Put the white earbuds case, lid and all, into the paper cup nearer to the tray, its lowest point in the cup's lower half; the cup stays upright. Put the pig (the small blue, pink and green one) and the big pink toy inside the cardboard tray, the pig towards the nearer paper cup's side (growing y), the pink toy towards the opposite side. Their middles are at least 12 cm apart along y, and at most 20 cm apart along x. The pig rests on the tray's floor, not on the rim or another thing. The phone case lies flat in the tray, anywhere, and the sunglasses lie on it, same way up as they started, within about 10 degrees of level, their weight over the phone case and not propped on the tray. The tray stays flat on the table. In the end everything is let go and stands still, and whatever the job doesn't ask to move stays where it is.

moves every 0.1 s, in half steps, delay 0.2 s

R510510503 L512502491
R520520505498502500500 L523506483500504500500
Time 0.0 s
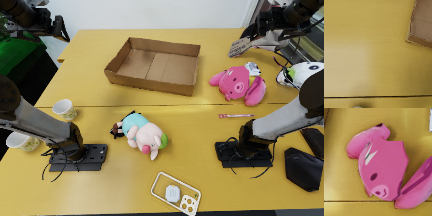C553 R587566369499588548600500502094 L409566368499588548600500501095

R537540510492508504500 L538508470500514500500
R547552515490514509500 L552504461504522500500
R545554520489514511500 L550500461504524500500
R543558520489516513500 L546502465504530500500
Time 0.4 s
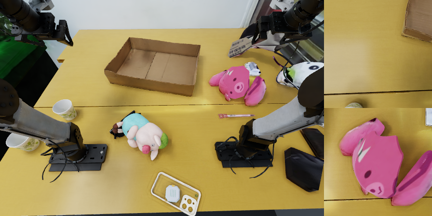C553 R591570369500589545600501498094 L413568365501589546600500498095

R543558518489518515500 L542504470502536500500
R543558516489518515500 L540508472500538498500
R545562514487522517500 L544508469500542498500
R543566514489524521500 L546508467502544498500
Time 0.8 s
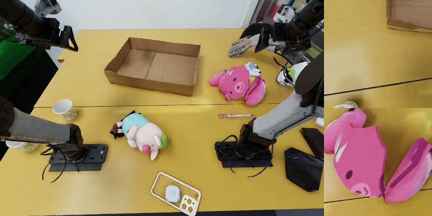C553 R600580370500593536599505486094 L419569360506588547599501485095

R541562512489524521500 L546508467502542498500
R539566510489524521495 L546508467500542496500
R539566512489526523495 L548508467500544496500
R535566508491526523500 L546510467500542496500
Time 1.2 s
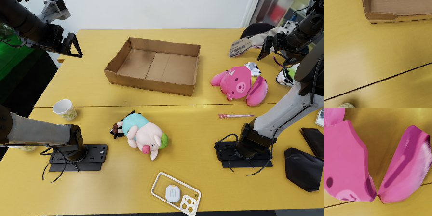C553 R607590371498596529596510475094 L423571357513588545595501470095

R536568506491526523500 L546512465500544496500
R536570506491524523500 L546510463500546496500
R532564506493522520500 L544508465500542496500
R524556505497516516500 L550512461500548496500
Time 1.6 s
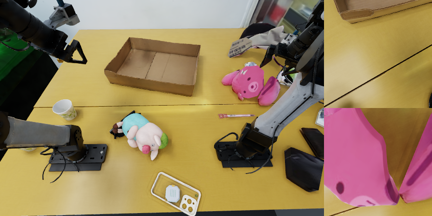C553 R615602372492597522590517460090 L429573353522589541587501451095

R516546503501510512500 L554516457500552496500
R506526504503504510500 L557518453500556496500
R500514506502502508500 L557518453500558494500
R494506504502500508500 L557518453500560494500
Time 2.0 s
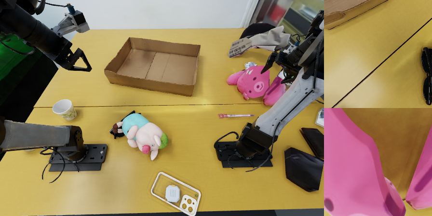C553 R620610371488597519586520452090 L434576350529589535576501435095

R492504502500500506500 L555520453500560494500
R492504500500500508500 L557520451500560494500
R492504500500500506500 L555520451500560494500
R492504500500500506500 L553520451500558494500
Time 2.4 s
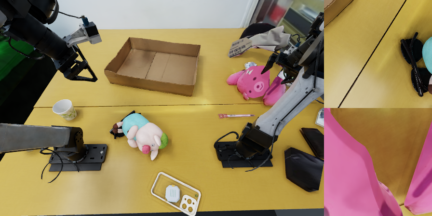C553 R621611372488597521585521451090 L441580344537589525556501417095

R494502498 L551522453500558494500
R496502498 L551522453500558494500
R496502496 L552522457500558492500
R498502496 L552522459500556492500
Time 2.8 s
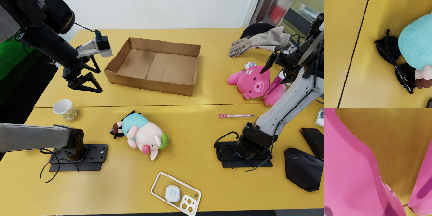C553 R621612373486597521585523452090 L450585337542590511526500403095

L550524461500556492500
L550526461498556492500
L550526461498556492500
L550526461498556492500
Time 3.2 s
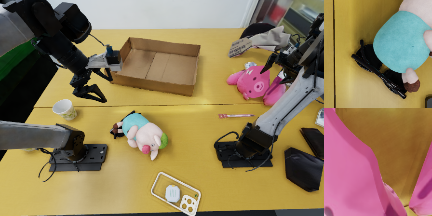C553 R621612373486597522584523452090 L455589332544590500501500400095

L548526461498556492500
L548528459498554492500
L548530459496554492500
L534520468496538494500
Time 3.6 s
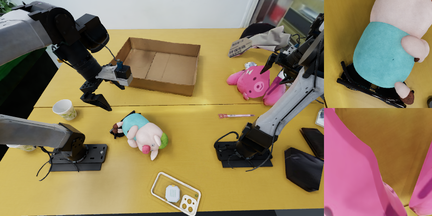C553 R620612373486597521584523452090 L463595327541590486470499405095

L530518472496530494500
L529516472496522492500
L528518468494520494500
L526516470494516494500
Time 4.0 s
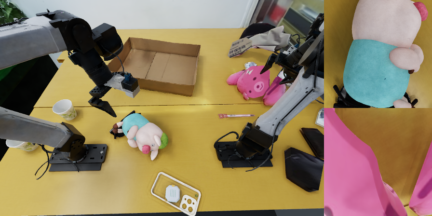C553 R620612372486597521584523451090 L468599323538590479452500412095

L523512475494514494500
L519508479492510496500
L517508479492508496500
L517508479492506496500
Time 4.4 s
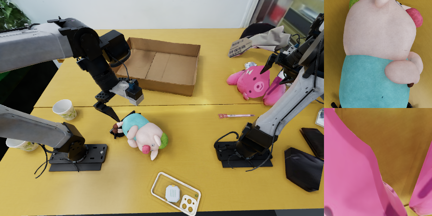C553 R620612372485597521584523451090 L471602321537590477444501417095

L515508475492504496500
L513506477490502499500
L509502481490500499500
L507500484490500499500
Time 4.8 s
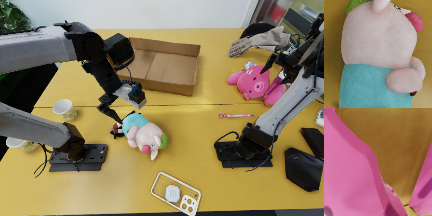C553 R620612372485597521584523451090 L473604319536590476442502419095

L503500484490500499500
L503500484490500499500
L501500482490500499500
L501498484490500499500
